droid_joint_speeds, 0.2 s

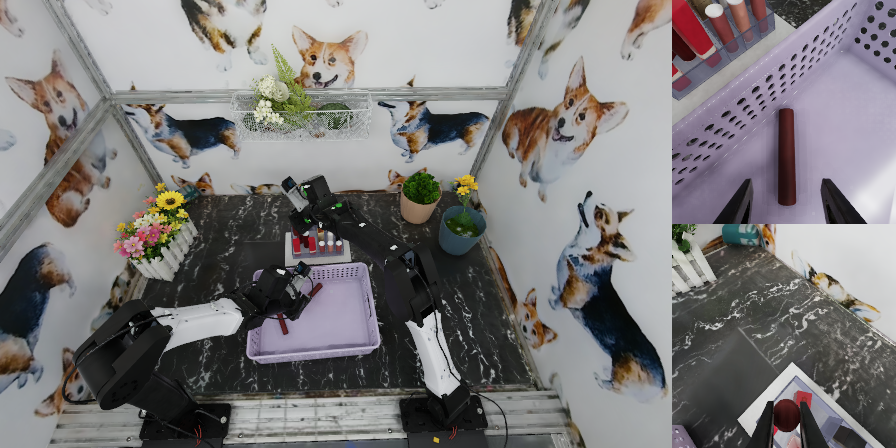R joints 32 127 113 -25 -11 -9, 499 63 176, 52 58 -63, 75 -66 0, 18. L joints -42 90 41 5 0 -1, 296 40 66, 54 -46 -71, -65 -76 0, 48. Camera -129 -44 889, 64 -2 -77, -3 -100 0

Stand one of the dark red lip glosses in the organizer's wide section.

[0.00, 0.00, -0.07, 0.07, 0.00, 0.00, 0.96, 0.00, 0.00, 0.00, -0.02, 0.01, 0.01, 0.49]
